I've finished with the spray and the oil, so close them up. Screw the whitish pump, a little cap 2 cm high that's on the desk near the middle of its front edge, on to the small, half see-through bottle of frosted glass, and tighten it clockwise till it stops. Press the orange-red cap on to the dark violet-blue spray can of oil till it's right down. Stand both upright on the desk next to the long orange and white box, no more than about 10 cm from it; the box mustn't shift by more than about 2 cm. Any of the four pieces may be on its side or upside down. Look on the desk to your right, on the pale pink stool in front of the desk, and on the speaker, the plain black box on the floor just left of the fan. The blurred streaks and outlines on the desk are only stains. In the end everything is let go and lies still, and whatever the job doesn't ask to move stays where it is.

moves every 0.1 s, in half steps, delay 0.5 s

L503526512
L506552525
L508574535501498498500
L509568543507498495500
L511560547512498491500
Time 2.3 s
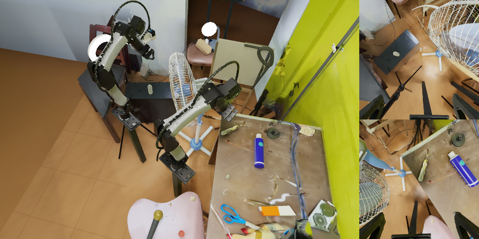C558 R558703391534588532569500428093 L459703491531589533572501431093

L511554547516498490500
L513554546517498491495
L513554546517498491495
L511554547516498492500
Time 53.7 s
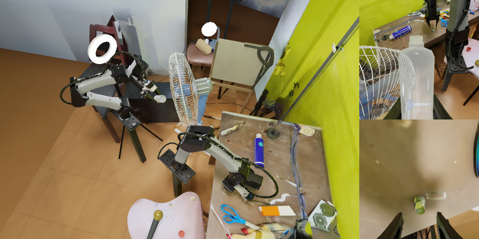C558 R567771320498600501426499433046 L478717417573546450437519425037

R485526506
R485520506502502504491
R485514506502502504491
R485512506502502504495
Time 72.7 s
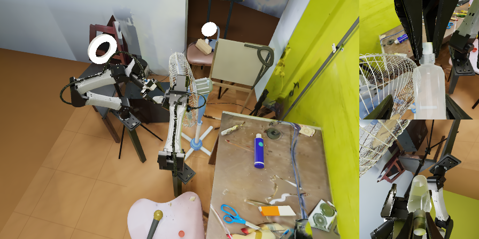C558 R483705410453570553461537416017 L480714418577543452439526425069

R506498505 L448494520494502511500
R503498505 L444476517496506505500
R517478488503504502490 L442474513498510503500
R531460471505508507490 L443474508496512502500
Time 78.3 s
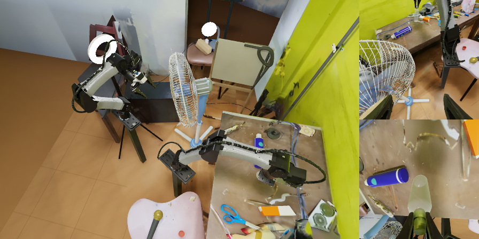C558 R602737321513597519455523414017 L466710424573546449437518425069

R488532473484496520490
R486522482486498517490
R487522487490498513490
R488526493493500512490
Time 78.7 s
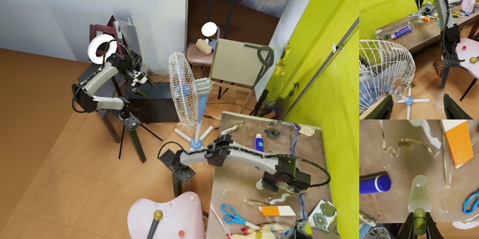C558 R604743314506599508459510410017 L466710424573546450437518425069

R485532496496500512490
R487534497496500512490
R490528497495500509490
R491522495494502508490
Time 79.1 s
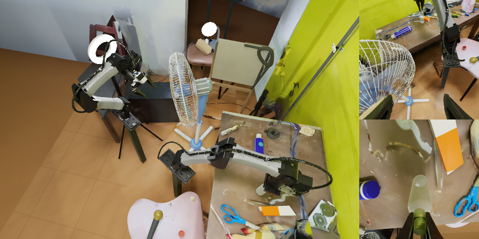C558 R604745311502600503460504408017 L466710424573546450437518425069

R491522495494502508490
R490520497494502508490
R490518497495502506490
R488514499495502506490
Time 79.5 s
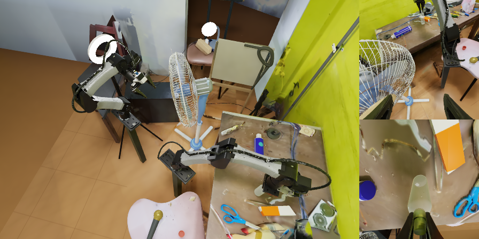C558 R604749311500600504460503408017 L466710424573546450437518425069

R488508499495502506490
R490502497493502505490
R488502499493502505490
R488502499493502505490
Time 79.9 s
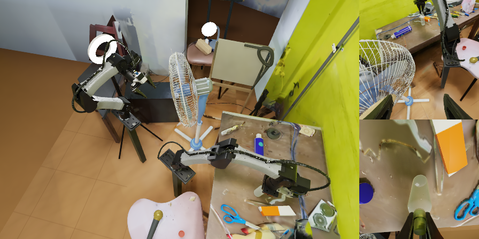C558 R604752311499600503460503408017 L466710424573546450437518425069

R488502499493502505490
R490502497495502506490
R490502497495502506490
R491502495498502506490
R492502497
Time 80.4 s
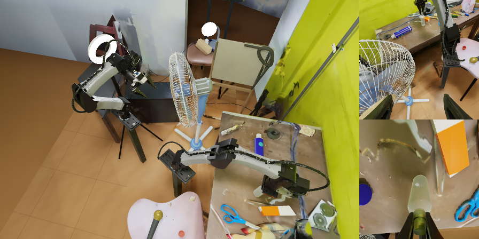C558 R604752311499600503461503408017 L466710424573546450437518425069

R494502495
R495502496
R495502496
R497502498
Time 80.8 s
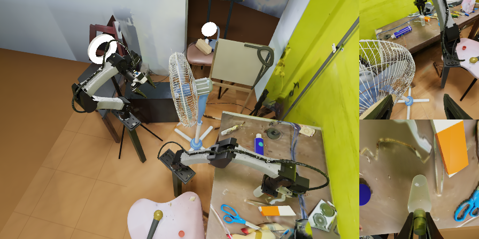C558 R604752311499600501461501408017 L466710424573546450437518425069

hold
hold
R506502502
R508502503
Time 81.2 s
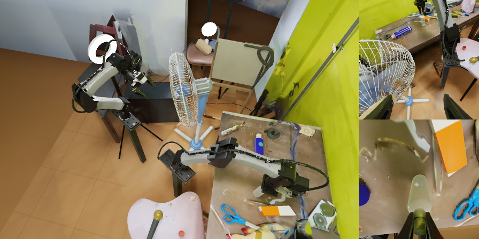C558 R603752311498600500460499408017 L466710424573546450437518425069

R508502503
R505502504
R503502502
R503502502
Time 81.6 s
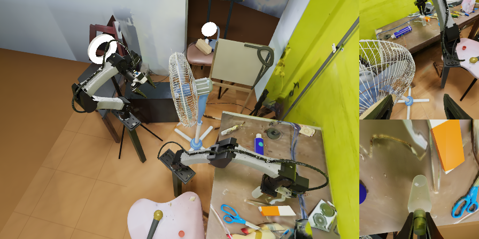C558 R602752310496600500460498408017 L466710424573546450437518425069

R503502502
R500500503501500498539 L503522480503512500500
R499500502501500498539 L507542459506524499500
R483482505500500500529 L510550452508528499500
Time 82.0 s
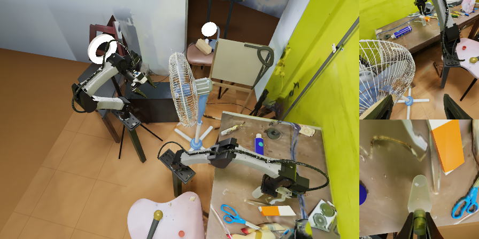C558 R603752310496600499460498408017 L466710424573546450437518425069

R470464509 L516542464510520497500
R443454508 L524536470511516496500
R421442506500504500500 L525538469509516495500
R408450494501508498500 L527538463509516495500
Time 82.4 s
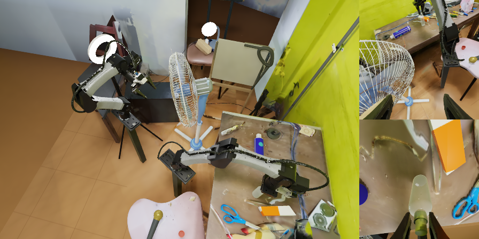C558 R603752311497600500460499408054 L466714421569546444431518430069

R409466477502510497500 L530536462511514493500
R410494469503510500500 L533530458510512490500
R418512468503510500500 L536526457511510489500
R424520473502508497500 L540520455510506487500
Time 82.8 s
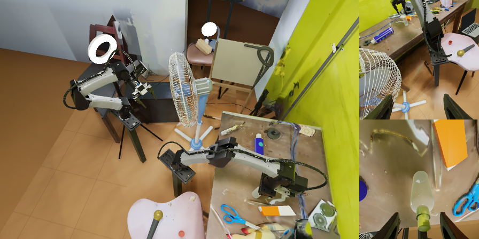C558 R597750312494600502460499408054 L466722412559549435420520443069

R427520476502508494500 L544516453510502487500
R429520477499508492500 L546512452508498486500
R428520479499508492500 L548512449507494488500
R428522481497510490500 L548510449507490488500
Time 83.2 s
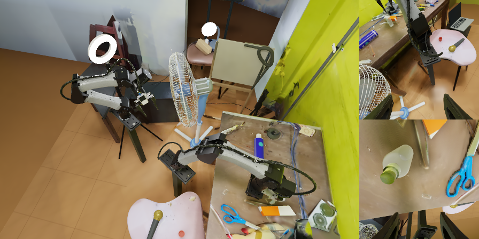C558 R581748308492599505452501412054 L466730402548552429413522456069

R430526483496510492500 L549508447506488487500
R427526486495512491500 L546508448507484485500
R429526487493512489500 L545508446505482484500
R427524486491514488505 L538510446505480481500
